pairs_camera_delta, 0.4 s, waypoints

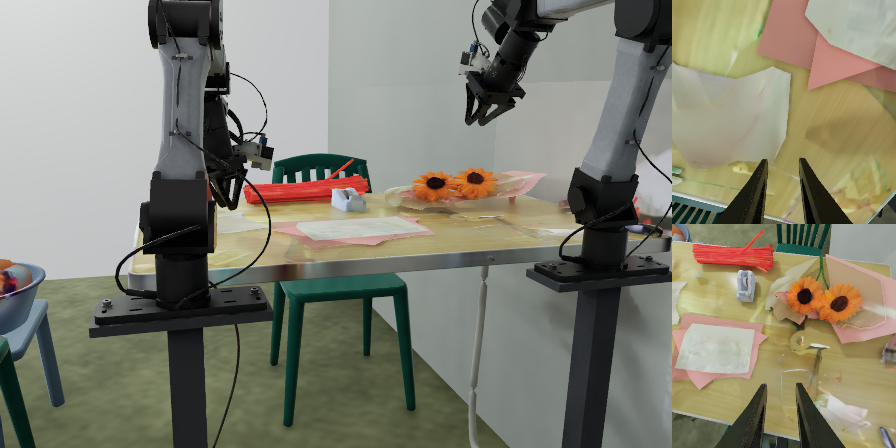R 278 -207 1160, -29 67 68, 90 -5 44, 31. L -205 -41 1111, 14 94 31, 64 15 -76, 33. Camera 262, 1 -98 -22

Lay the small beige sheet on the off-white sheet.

R: position x=+10 y=+4 z=+2 rotation rx=+0.8 ry=-0.2 rz=-1.1 grip=+1 | L: position x=+7 y=+2 z=+15 rotation rx=-0.1 ry=+3.5 rz=+2.1 grip=-1
